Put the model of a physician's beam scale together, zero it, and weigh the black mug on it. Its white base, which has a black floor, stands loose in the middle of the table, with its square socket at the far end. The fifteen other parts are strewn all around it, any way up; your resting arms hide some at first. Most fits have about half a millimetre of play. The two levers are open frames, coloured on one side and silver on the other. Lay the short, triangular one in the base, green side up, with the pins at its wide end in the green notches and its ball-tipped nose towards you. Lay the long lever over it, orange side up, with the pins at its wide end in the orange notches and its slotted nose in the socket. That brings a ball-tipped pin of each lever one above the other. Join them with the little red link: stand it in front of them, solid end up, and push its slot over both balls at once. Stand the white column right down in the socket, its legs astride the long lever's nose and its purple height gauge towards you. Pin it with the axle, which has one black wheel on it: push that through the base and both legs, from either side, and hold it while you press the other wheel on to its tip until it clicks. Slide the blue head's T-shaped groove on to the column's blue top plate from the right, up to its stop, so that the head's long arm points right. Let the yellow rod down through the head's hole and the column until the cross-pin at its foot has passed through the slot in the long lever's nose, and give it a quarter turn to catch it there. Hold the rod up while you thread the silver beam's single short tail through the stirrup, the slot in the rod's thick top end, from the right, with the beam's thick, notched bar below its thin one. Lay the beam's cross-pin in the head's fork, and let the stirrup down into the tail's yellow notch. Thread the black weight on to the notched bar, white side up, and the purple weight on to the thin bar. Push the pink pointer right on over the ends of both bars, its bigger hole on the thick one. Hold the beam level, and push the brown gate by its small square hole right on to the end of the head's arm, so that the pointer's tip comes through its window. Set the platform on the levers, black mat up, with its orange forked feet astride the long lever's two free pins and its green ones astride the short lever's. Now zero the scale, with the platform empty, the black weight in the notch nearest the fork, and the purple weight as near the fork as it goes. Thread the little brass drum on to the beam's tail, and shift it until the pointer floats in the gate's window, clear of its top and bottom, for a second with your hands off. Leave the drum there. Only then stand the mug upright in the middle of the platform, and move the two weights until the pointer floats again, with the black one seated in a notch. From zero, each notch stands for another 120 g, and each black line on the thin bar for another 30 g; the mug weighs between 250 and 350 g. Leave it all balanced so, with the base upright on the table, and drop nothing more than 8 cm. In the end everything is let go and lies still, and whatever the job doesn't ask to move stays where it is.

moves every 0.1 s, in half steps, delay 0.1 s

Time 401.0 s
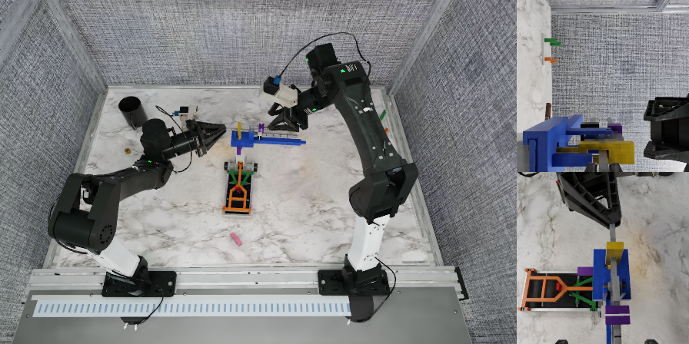C561 R510656378425566495499505600044 L480679386591501542500400502008

R437518362488468470500
R442560373489468457500
R450592385491470449500
R463612391496470443500
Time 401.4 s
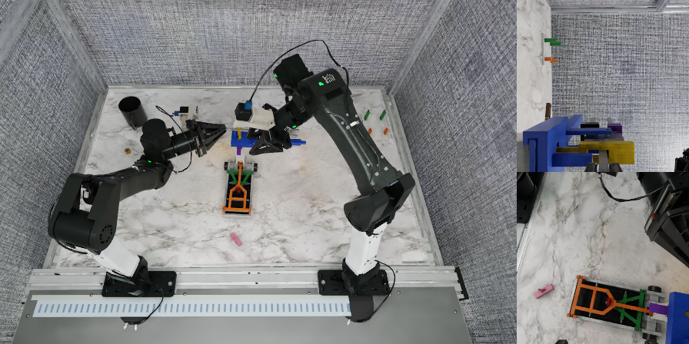C561 R496655356435573480478507597044 L480679386591501542500400502008

R472616394501470440500
R485616403515470438500
R490618411524470437500
R493634431533472433512
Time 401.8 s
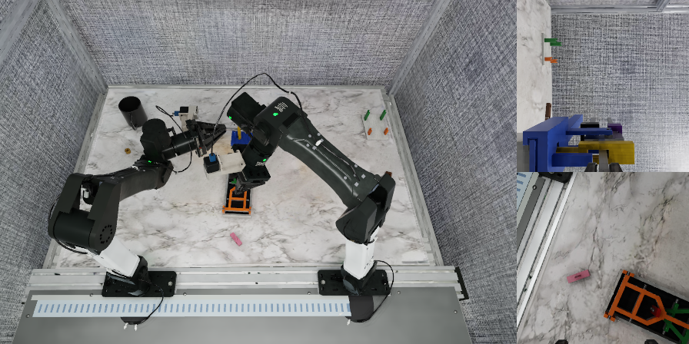C561 R487671335462588471460513591044 L480679386591501542500400502008

R492642451542472432512
R492654469549474432514
R495670477553474430509
R504656483548476438505
